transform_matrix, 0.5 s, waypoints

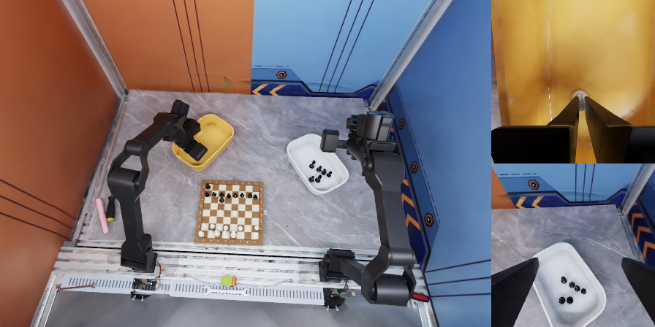R 355 -316 286, 76 -2 -65, -4 -100 -1, 86. L 440 215 35, 21 -15 -97, -60 -80 -1, 4. Camera -105 -19 940, 47 1 -88, 5 -100 1
right matrix: 0.652 -0.037 0.758 0.355 -0.030 -0.999 -0.022 -0.316 0.758 -0.009 -0.652 0.286; gripper: 0.086
left matrix: 0.772 -0.600 0.211 0.440 -0.581 -0.800 -0.149 0.215 0.258 -0.007 -0.966 0.035; gripper: 0.004

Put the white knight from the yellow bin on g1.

right matrix: 0.651 -0.036 0.758 0.355 -0.029 -0.999 -0.022 -0.316 0.758 -0.008 -0.652 0.286
left matrix: 0.696 -0.693 0.190 0.397 -0.671 -0.721 -0.172 0.186 0.256 -0.008 -0.967 0.116; gripper: 0.000
